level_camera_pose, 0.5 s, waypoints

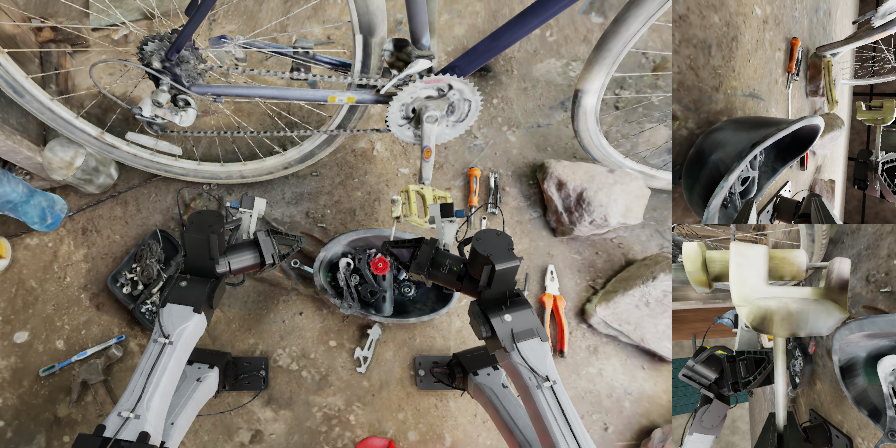R 99 678 175, -84 32 43, 33 94 -6, 5. L -71 730 196, 85 39 35, 40 -92 4, 32. Camera 910, 1 95 31, 100 -1 0
R525669294416532543533594494005 L482682299585539535540408504032

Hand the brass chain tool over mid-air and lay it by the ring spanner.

R565670300458567561577562486000 L463692301552580528585450485032
